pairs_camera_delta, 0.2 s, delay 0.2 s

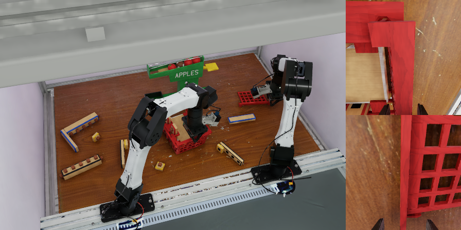R 474 -71 1606, -1 60 80, -12 -79 60, 45. L 85 92 1350, 1 69 72, 45 64 -63, 27. Camera 1164, 1 -67 -74

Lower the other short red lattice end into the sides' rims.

R: position x=-2 y=+4 z=+0 rotation rx=-0.5 ry=+0.3 rz=+0.5 grip=+1 | L: grip=+1
